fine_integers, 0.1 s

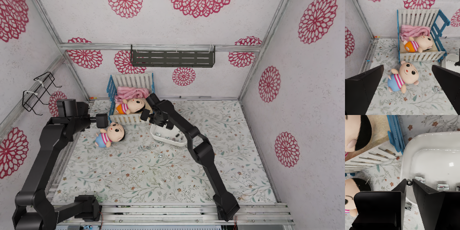R 441 31 113, 33 25 -91, -19 -93 -33, 8. L 348 303 287, 77 -1 -63, -1 -100 1, 86. Camera -126 -65 881, 63 0 -77, -1 -100 0
44084,3066,11317,-27867,3483,-4329,828,34825,30290,28742,28275,-56,13398,8600

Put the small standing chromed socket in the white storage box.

45543,2685,5671,-28229,3935,-3963,0,34826,30289,28745,28275,-56,13398,8600
